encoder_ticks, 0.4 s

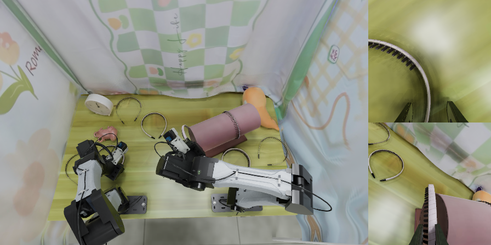R joints 76 65 52 -52 54 26, 189 -37 215, 85 5 -53, 34 -81 47, 15. L joints 29 60 22 -44 15 59, 154 263 20, 24 -17 -95, -53 -85 2, 41. Camera -111 -38 954, 46 1 -89, -2 -100 -2
2911,2784,2636,1462,2665,2339,15,2374,2734,2300,1547,2224,2720,41

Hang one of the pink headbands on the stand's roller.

2822,2687,2632,1497,2581,2247,0,2359,2747,2292,1573,2224,2716,42
